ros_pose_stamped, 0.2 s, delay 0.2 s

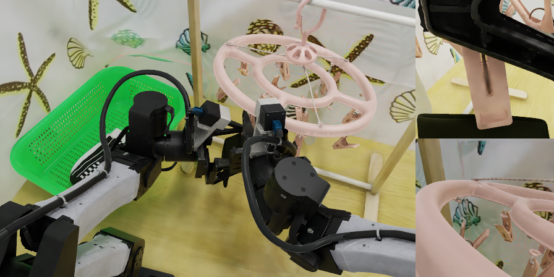R 232 43 292, 92 38 10, 38 -93 -2, 13. L 227 51 212, 31 -94 -10, -95 -31 -7, 79. Camera -222 12 780, 62 14 -77, 24 -97 1
right_pose: {position: {x: 0.2321, y: 0.0433, z: 0.2916}, orientation: {x: -0.661, y: -0.124, z: -0.725, w: 0.149}}
right_gripper: {position: 0.0130}
left_pose: {position: {x: 0.2275, y: 0.0511, z: 0.2123}, orientation: {x: 0.587, y: -0.456, z: 0.556, w: 0.373}}
left_gripper: {position: 0.0789}

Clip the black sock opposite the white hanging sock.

right_pose: {position: {x: 0.2320, y: 0.0434, z: 0.2916}, orientation: {x: -0.660, y: -0.124, z: -0.726, w: 0.148}}
right_gripper: {position: 0.0090}
left_pose: {position: {x: 0.2306, y: 0.0510, z: 0.2284}, orientation: {x: 0.574, y: -0.463, z: 0.570, w: 0.363}}
left_gripper: {position: 0.0725}
